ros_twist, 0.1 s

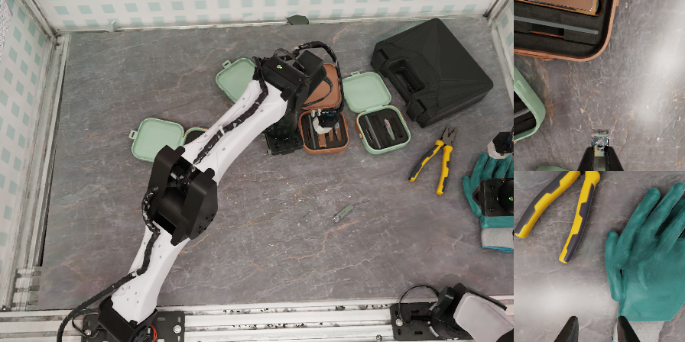R 222 -393 101, 34 1 -94, 0 -100 0, 30. L 356 -2 75, 0 -3 -100, -98 -22 1, 10. Camera -20 47 880, 37 1 -93, -3 -100 -2

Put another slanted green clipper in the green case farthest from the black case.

right_twist: {linear: {x: 0.000, y: 0.000, z: 0.000}, angular: {x: 0.00, y: 0.00, z: 0.00}}
right_gripper: {position: 0.030}
left_twist: {linear: {x: 0.065, y: 0.099, z: 0.005}, angular: {x: -0.21, y: -0.09, z: -0.24}}
left_gripper: {position: 0.004}
